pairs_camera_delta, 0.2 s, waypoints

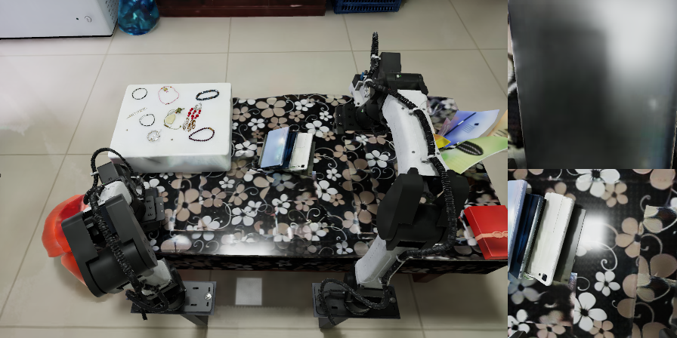R 253 -106 821, -14 18 97, 99 1 14, 76. L -318 143 910, -2 36 93, 98 -20 10, 93. Camera 852, -2 -54 -84

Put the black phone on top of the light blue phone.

R: rotation rx=+0.0 ry=+0.0 rz=-0.1 grip=+1 | L: position x=+1 y=-3 z=-7 grip=-3
